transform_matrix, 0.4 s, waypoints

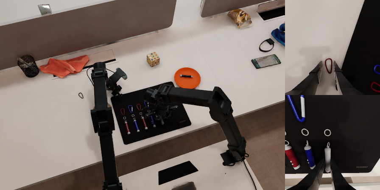R 297 -28 21, 2 -1 -100, -4 -100 1, 12. L 545 133 17, 16 -46 -87, -93 -36 2, 30. Camera -238 265 1246, 49 -17 -86, -33 -94 0
right matrix: 0.999 -0.039 0.016 0.297 -0.039 -0.999 -0.013 -0.028 0.017 0.012 -1.000 0.021; gripper: 0.012
left matrix: 0.319 -0.934 0.158 0.545 -0.814 -0.356 -0.460 0.133 0.486 0.018 -0.874 0.017; gripper: 0.030

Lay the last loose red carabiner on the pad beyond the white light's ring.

right matrix: 0.999 -0.038 0.014 0.297 -0.037 -0.999 -0.012 -0.028 0.014 0.012 -1.000 0.020; gripper: 0.000
left matrix: 0.317 -0.935 0.157 0.545 -0.814 -0.353 -0.460 0.133 0.486 0.018 -0.874 0.009; gripper: 0.022
